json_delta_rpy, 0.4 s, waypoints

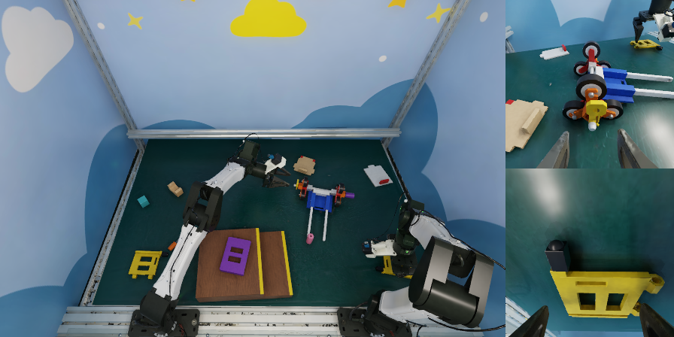R 171 -427 35, -11 -19 -98, 98 -20 -7, 87. L 483 -88 70, -19 -95 -25, -98 21 -3, 44. Camera -126 36 892, 63 1 -78, 0 -100 -1

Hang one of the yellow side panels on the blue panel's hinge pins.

{"right": {"position": {"x": 3.7, "y": -6.0, "z": -14.8}, "rotation": {"roll": -0.4, "pitch": -1.2, "yaw": 0.5}, "grip": 0.96}, "left": {"position": {"x": -1.3, "y": -1.6, "z": -1.2}, "rotation": {"roll": 0.2, "pitch": 0.2, "yaw": 0.2}}}
